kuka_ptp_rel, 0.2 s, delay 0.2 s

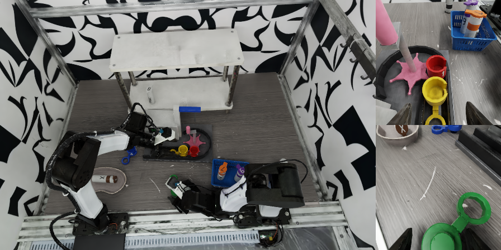R joints 83 94 20 34 24 18, 105 24 31, 48 65 -59, 81 -59 1, 66. L joints -25 104 50 -4 56 51, 275 24 85, -7 -88 -47, -100 8 1, 65. Camera -144 -34 933, 53 -1 -85, -5 -100 -2

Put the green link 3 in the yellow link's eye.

R: PTP_REL {A1 0.00, A2 0.00, A3 0.01, A4 -0.12, A5 0.00, A6 0.00}
R: GRIP(62.4)
L: PTP_REL {A1 0.08, A2 -0.04, A3 0.05, A4 -0.32, A5 0.25, A6 0.24}
L: GRIP(65.7)
